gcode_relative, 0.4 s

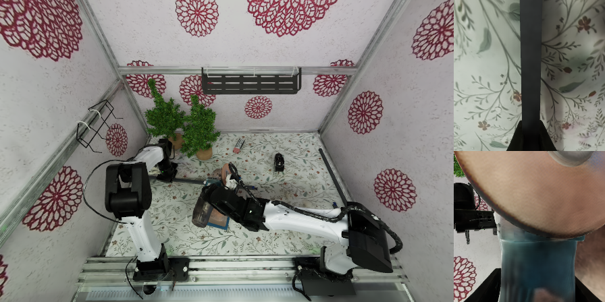R 233 124 174, 60 56 -57, -20 -58 -79, 67. L 373 340 43, 2 4 -100, 97 -23 1, 14. Camera -56 59 795, 63 0 -77, -1 -100 0

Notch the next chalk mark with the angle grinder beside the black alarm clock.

T1 G91 G1 X-8.3 Y-9.4 Z-9.5 A8.9 B-2.6 C1.1 S27.2
T2 G91 G1 X0.0 Y0.0 Z0.0 A0.0 B0.0 C0.0 S0.0
